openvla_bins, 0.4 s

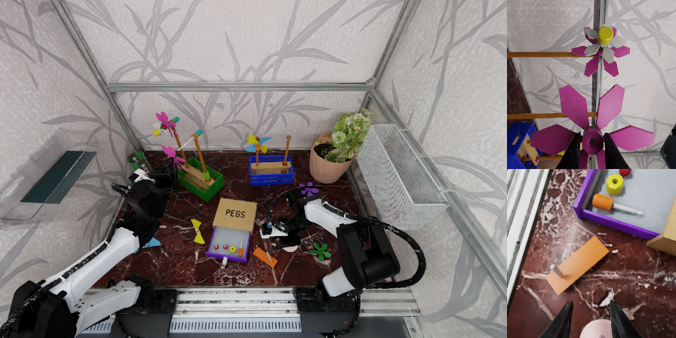R 86 280 820, -52 69 51, -22 -68 70, 36. L -281 -21 744, 4 -78 62, -1 -62 -78, 20. Camera 878, 0 -65 -76

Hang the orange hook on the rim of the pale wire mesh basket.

126 137 126 126 123 122 101 128 127 127 128 128 128 0
